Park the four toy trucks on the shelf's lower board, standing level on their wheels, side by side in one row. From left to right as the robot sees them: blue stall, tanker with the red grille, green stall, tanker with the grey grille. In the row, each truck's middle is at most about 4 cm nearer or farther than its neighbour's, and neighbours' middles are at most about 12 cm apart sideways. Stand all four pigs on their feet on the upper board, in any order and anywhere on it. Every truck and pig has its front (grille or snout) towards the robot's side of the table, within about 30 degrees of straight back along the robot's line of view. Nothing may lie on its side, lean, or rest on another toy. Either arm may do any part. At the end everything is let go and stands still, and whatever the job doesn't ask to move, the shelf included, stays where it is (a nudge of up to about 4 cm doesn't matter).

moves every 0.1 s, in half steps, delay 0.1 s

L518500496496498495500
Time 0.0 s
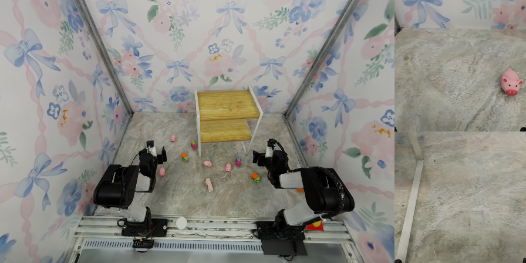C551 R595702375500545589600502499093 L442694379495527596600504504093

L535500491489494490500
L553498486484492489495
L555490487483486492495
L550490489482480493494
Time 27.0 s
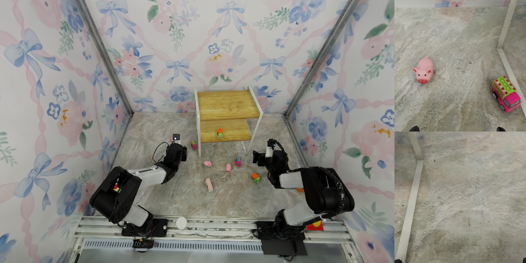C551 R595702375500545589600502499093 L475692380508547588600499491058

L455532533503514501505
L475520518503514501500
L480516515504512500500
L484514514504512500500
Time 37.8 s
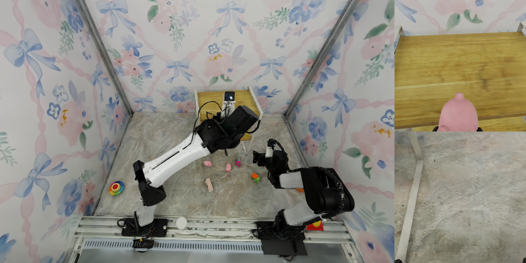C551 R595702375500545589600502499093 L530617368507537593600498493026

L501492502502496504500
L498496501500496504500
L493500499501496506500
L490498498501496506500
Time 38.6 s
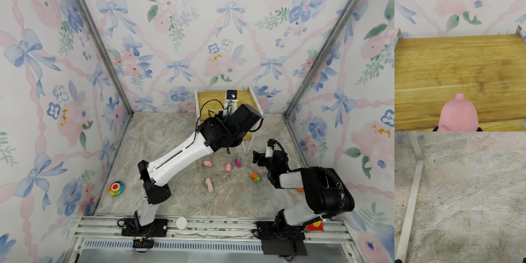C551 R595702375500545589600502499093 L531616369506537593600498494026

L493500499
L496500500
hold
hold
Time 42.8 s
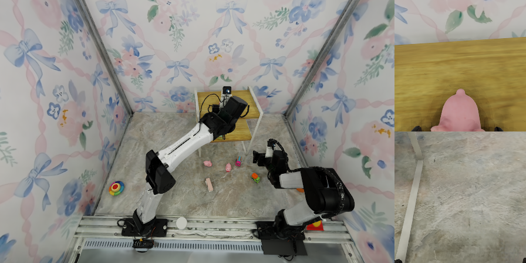C551 R595702375500545589600502499093 L531631394505537593600501495055

L500490500
L499478494
L499466487
L496454467
L496448447501498497500
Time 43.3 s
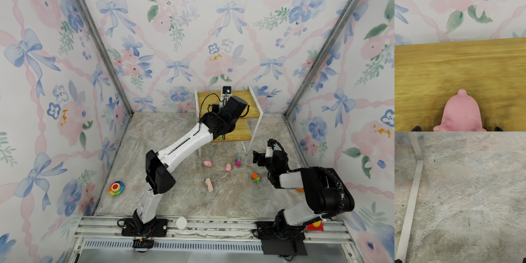C551 R595702375500545589600502499093 L531629393504537593600501495055

L498462425
L494468411
L483472407
L478480409
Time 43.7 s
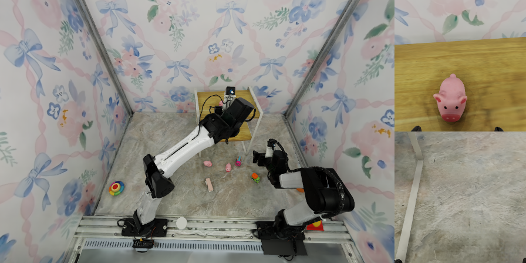C551 R595702375500545589600502499093 L533623382507536593600499493055

L475498417497494503500
L472512421493494505500
L455538437488494507500
L442552451485494506500
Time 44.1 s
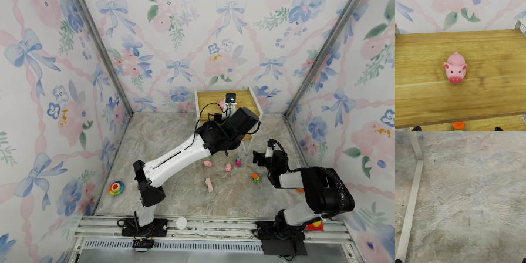C551 R595702375500545589600502499093 L531620367508537592600498492055

L433566471483492505500
L434568483482494504500
L436574493478496501500
L437578501477496502500
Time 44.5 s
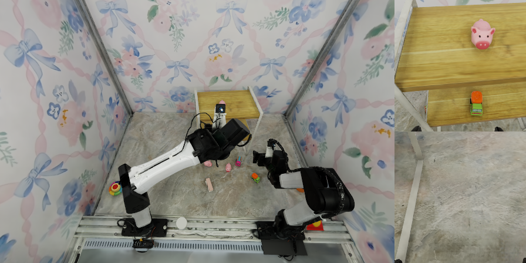C551 R595702375500545589600502499093 L522626361506543590600500494055

L462554503482498499500
L470554500484500498500
L466562497482502499500
L451576493478504501500
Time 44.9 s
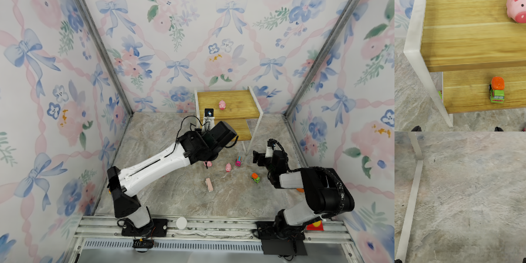C551 R595702375500545589600502499093 L511636361503552586600501496055

L447572495479504498500
L452568490479506496500
L456568489479508498500
L457570486479510498505
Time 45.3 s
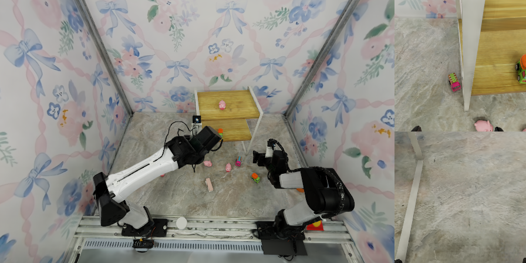C551 R595702375500545589600502499093 L500647359502560580600500497055

L456572484478510501505
L456570484480512500500
L458570484480512500500
L457572482481512502500
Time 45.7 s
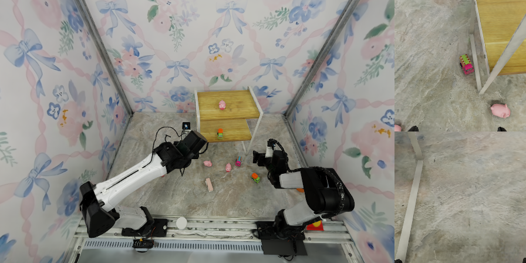C551 R595702375500545589600502499093 L491656356504567575600499496059

L459570481483512501500
L459570481486512502500
L459570481486512502500
L460570483487510501500
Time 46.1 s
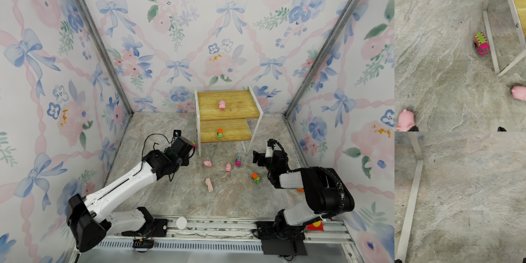C551 R595702375500545589600502499093 L479668352505573568600499493059

L459570485487510501500
L460570483489510500500
L460568483491510500500
L460568485491510500500
